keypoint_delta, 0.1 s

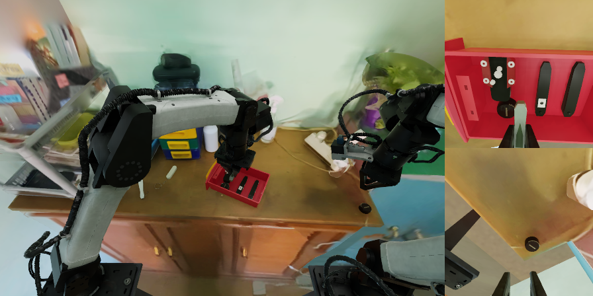R 369 432 281, 0 100 -1, 63 1 78, 19. L 29 484 356, -1 100 -1, 90 1 -44, 10. Camera 555, -1 72 69, 100 1 0

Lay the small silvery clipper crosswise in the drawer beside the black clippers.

R500500500502500503497500496 L505512504501499506509499502
